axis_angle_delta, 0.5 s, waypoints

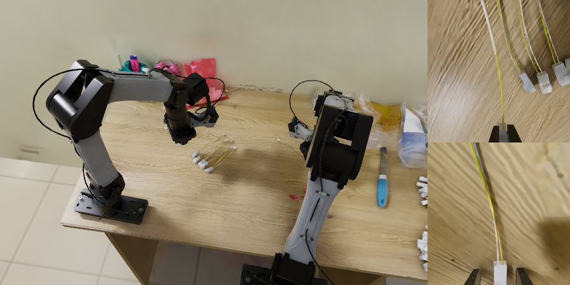R 395 -220 14, -4 -3 -100, 89 -46 -2, 33. L 263 162 60, 8 -2 -100, -68 -74 -4, 9. Camera -244 -178 874, 53 25 -81, 43 -90 0

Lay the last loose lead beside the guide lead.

right position: -0.5 0.0 -2.0; rotation: 0.01 0.86 0.52 2.8; gripper: 0.2
left position: 0.6 -2.0 -0.3; rotation: -0.14 0.00 0.99 12.9; gripper: 0.3
